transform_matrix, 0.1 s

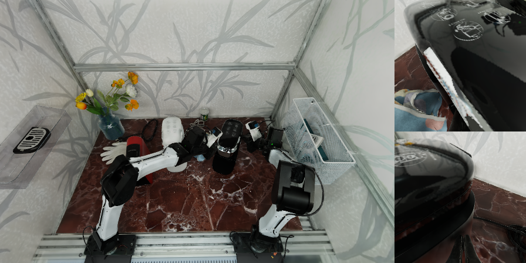R 452 -306 158, 73 51 -45, 57 -82 -2, 0. L 392 -153 172, 47 -72 -51, -84 -55 -1, 0. Camera -120 -58 903, 64 0 -77, -1 -100 -1
right matrix: 0.381 0.567 0.731 0.452 0.240 -0.824 0.514 -0.306 0.893 -0.020 -0.450 0.158; gripper: 0.000
left matrix: 0.275 -0.837 0.473 0.392 -0.435 -0.547 -0.715 -0.153 0.857 -0.009 -0.515 0.172; gripper: 0.000

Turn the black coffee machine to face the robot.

right matrix: 0.346 0.629 0.696 0.461 0.267 -0.778 0.569 -0.297 0.899 -0.011 -0.437 0.166
left matrix: 0.290 -0.827 0.482 0.379 -0.424 -0.562 -0.710 -0.161 0.858 0.002 -0.514 0.171
